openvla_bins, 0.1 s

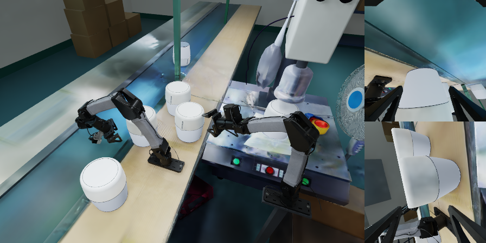R 137 5 1117, -66 -6 75, 33 87 36, 92. L -373 76 1163, 40 44 80, -45 -67 59, 92. Camera 910, 0 -76 -65

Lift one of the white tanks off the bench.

128 128 128 128 128 128 255 130 129 129 129 129 124 255
